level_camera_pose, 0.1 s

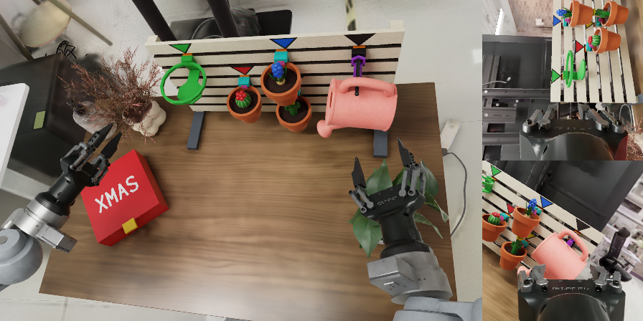R 82 597 254, -6 19 98, 86 -49 15, 74. L -425 572 345, 54 8 84, -2 100 -9, 34. Camera 857, -23 89 39, 97 26 0
R521649313494519598586451515074 L394643336554508584498600491034

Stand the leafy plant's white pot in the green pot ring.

R522651306495515599591460510082 L394643336554509584498600491034
